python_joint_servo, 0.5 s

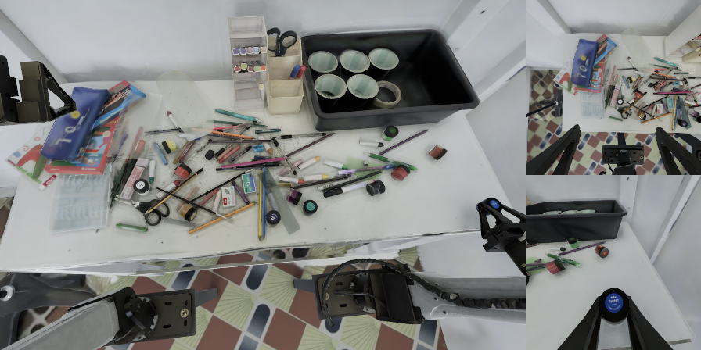R joints -93 109 51 -31 -70 -88, 140 -530 63, 94 -7 -34, -7 -100 -1, 32. L joints 13 78 98 -83 7 11, 280 271 305, 47 -2 -88, 0 -100 2, 93. Camera 47 -2 564, 39 -7 -92, -10 -99 3
right.servo_j([-1.625, 1.898, 0.893, -0.538, -1.218, -1.530])
right.gripper.move(0.032)
left.servo_j([0.220, 1.355, 1.712, -1.454, 0.123, 0.186])
left.gripper.move(0.093)

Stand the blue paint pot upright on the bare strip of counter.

right.servo_j([-1.633, 2.079, 0.847, -0.327, -1.287, -1.553])
right.gripper.move(0.026)
